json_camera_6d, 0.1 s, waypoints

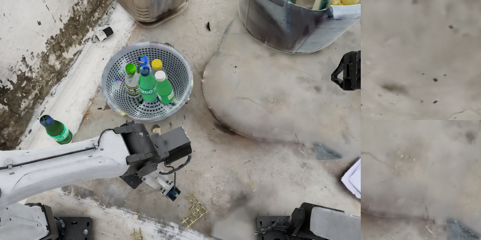R 342 -86 524, -2 -2 100, 100 1 2, 61. L -109 116 681, -18 20 96, -65 71 -27, 28. Camera 742, 1 -41 -91
{"right": {"position": [0.342, -0.086, 0.524], "rotation": [0.013, -1.000, -0.024, 1.000, 0.012, 0.016], "gripper": 0.061}, "left": {"position": [-0.109, 0.116, 0.681], "rotation": [0.740, 0.672, -0.001, -0.647, 0.712, -0.272], "gripper": 0.028}}

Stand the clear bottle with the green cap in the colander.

{"right": {"position": [0.342, -0.086, 0.525], "rotation": [0.012, -1.000, -0.029, 1.000, 0.012, 0.016], "gripper": 0.061}, "left": {"position": [-0.108, 0.090, 0.649], "rotation": [0.824, 0.553, -0.126, -0.566, 0.789, -0.239], "gripper": 0.023}}
